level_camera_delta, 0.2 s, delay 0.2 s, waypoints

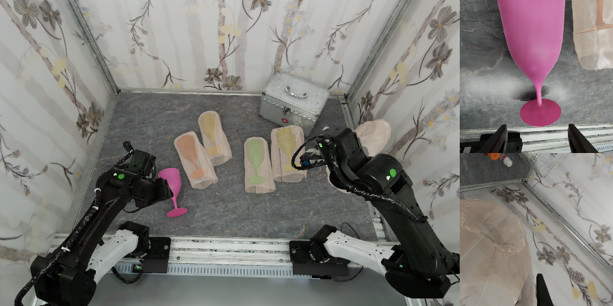R 325 562 393, 44 42 80, -43 -69 59, 5. L -214 830 337, 28 94 19, 92 -32 23, 60. Camera 951, 1 85 53, 100 -1 0

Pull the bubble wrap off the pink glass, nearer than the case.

R513508497499500500495 L502506498498496499499
